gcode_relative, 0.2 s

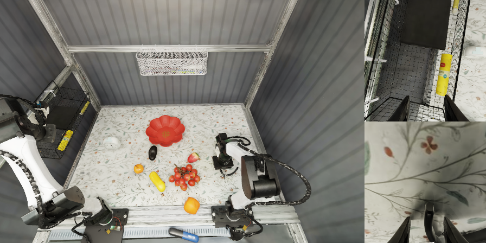R 230 -284 16, -2 0 -100, 5 -100 0, 43. L 245 480 371, 49 37 -79, 17 -93 -34, 42. Camera -129 -63 893, 63 -1 -78, -2 -100 -1

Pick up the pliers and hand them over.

T1 G91 G1 X-0.2 Y-0.4 Z0.5 A0.0 B0.0 C0.0 S41.6
T2 G91 G1 X17.1 Y-46.2 Z17.4 A-13.2 B-5.9 C1.1 S42.0
